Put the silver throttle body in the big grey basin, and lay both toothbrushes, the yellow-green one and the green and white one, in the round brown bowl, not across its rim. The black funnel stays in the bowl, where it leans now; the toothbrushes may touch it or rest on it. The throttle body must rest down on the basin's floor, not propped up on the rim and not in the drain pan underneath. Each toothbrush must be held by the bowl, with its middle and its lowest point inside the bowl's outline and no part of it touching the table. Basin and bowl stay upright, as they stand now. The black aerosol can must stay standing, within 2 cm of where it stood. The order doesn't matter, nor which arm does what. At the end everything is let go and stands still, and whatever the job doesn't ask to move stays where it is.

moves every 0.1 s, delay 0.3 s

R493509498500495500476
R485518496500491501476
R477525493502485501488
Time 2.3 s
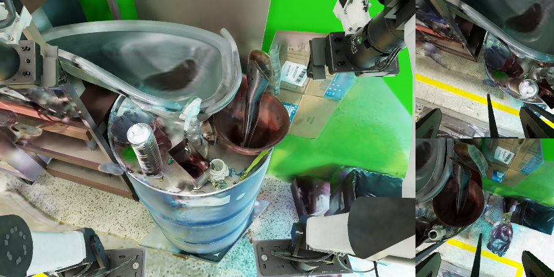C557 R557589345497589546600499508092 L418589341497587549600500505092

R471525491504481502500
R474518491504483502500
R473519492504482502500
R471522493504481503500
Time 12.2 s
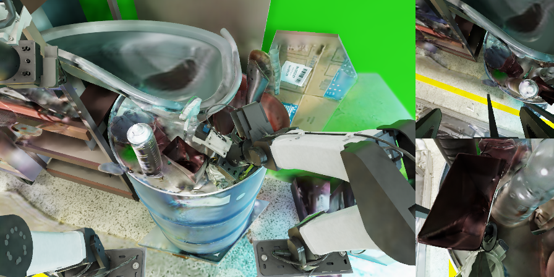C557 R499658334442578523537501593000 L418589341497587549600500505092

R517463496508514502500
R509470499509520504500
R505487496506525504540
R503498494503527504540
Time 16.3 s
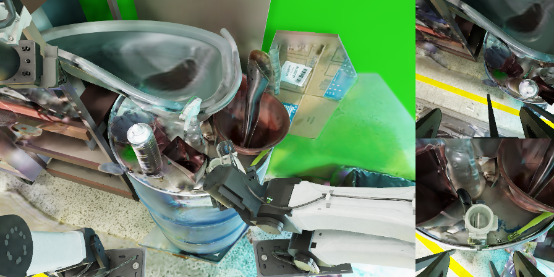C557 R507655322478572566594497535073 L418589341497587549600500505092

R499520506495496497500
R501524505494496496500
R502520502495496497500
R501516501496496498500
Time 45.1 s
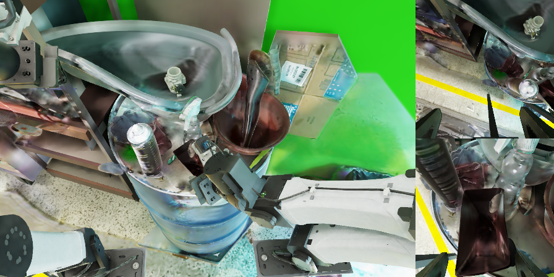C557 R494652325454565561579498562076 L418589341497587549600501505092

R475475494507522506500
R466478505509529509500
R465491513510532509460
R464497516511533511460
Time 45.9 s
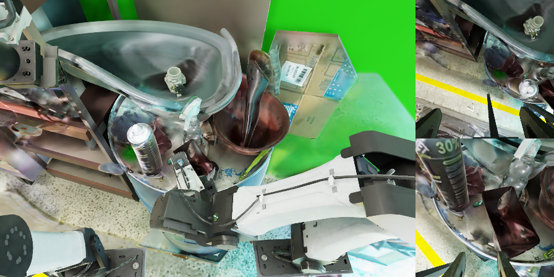C557 R483650317474561575592491539033 L418589341497587549600501505092

R479514520508516507500
R483518524508515507500
R483523527508515506500
R490525529506513504500
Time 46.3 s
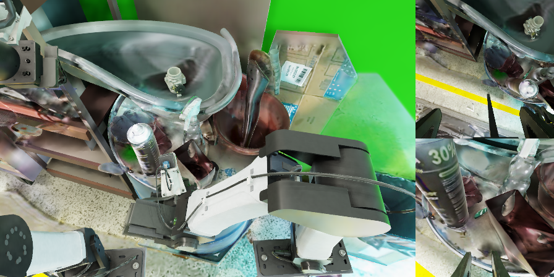C557 R475654321486554583598493520024 L418589341497587549600501505092

R494522528505510504500
R496517525504507502500
R498511519504505500500
R498510516503503498500
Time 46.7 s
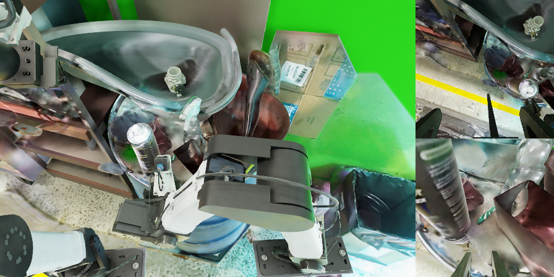C557 R470663327493549587600498509024 L418589341497587549600501505092

R498509516503502498500
R499510516502502498500
R501509514502502497500
R501509512501501496500
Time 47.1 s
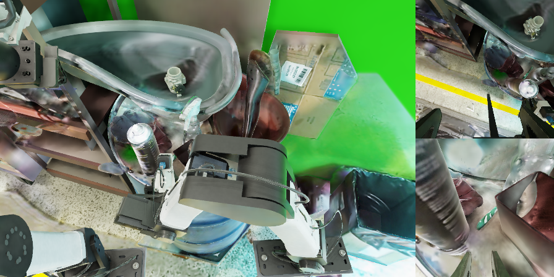C557 R469667331495547588600502505024 L418589341497587549600501505092

R501509512501501496500
R501510512501501496500
R501512512500501497500
R501511510500501497500
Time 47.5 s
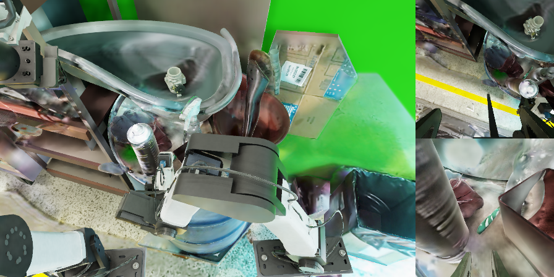C557 R469669334495546589600502504024 L418589341497587549600501505092

R501509509500501497500
R501507507
R501506506
R501505506
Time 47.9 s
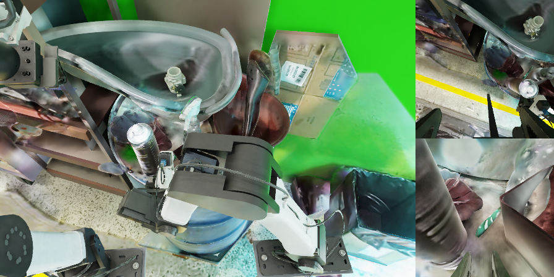C557 R469671335496545589600501504024 L418589341497587549600501505092

R501505506
R500504505
R498502503
R497500502
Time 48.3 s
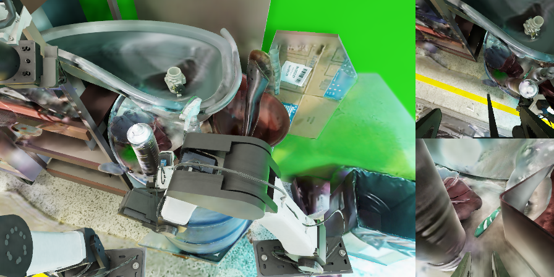C557 R470672336497545589600500504024 L418589341497587549600501505092

hold
hold
hold
hold
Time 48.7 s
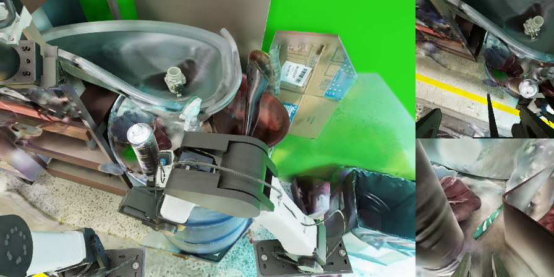C557 R470673337497545589600499503024 L418589341497587549600501505092

R499502504
R499504507499501500500
R499505508
R499504506
R499504506499501500500
R499504506
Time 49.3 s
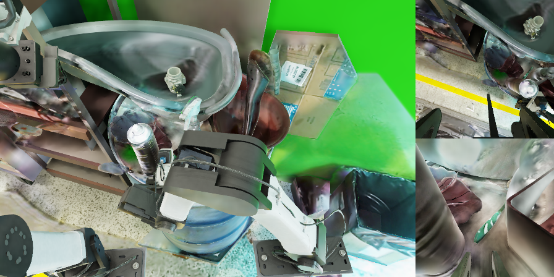C557 R469673339498545589600500503024 L418589341497587549600501505092

R499504506
R500503504
R499503503
R499501502
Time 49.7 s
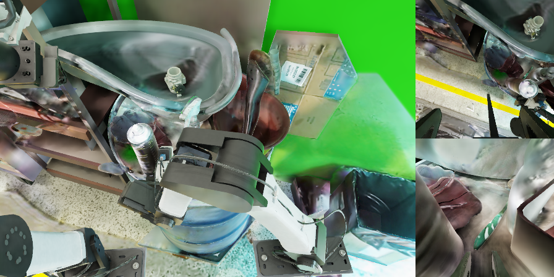C557 R469675341499546589600500501024 L418589341497587549600501505092

hold
hold
hold
hold
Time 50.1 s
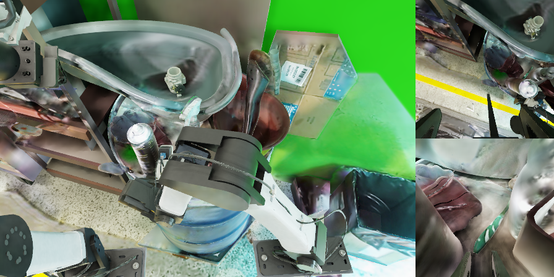C557 R469675342499546589600500501024 L418589341497587549600501505092

R500502504
R500504507
R501505507
R501506506
R500505506
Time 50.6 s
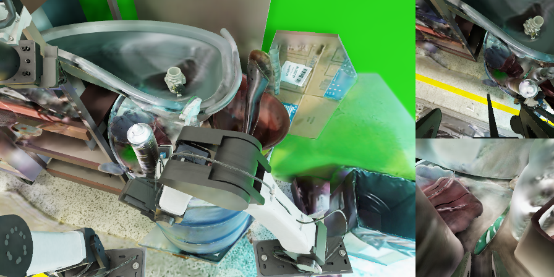C557 R468675343499546589600501501024 L418589341497587549600501505092

R500504506
R500505505
R499505505
R499505503
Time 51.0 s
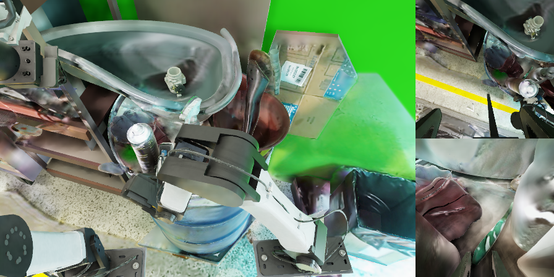C557 R469677345499546589600501501024 L418589341497587549600501505092

R500505501
R501505499
R501505499
R501505499
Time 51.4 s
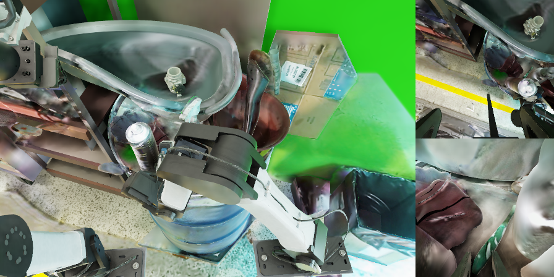C557 R468677347499545589600501501024 L418589341497587549600501505092

R501505499
R501505499
R501505499
R501501499
R501498499
R502498498
R503498497
R503500497
R503502497
R503503497
R503505497
R503505497
R503505497
R503505497
R503505497
R503505497
R503505497
R503504497
R503504497
R503501497
R503497497
R503496497
R503494497
R503494497
R503494497
R503494497
R503494497
R502494497
R503494497
R501494498
R500495499
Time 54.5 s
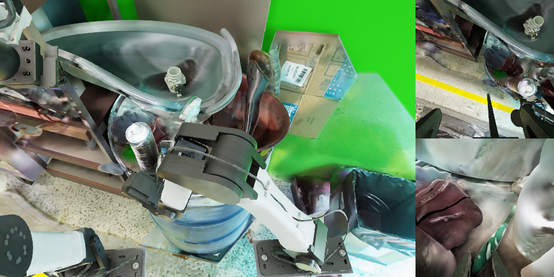C557 R469677347499545589600500501024 L418589341497587549600501505092

R499495500
R499495500
R499495500
R499495501
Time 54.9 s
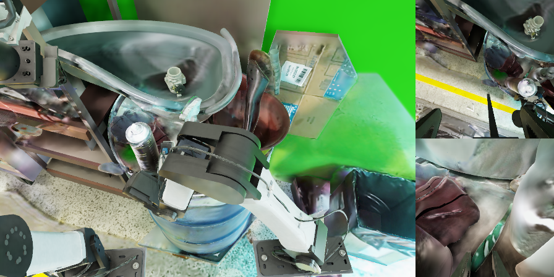C557 R470677346499547588600499502024 L418589341497587549600501505092

R499495501
R499496501
R499496501
R499496502
R499496502
R499496502
R499497501
R499497501
R499497501
R499498502
R499498501
R499498501
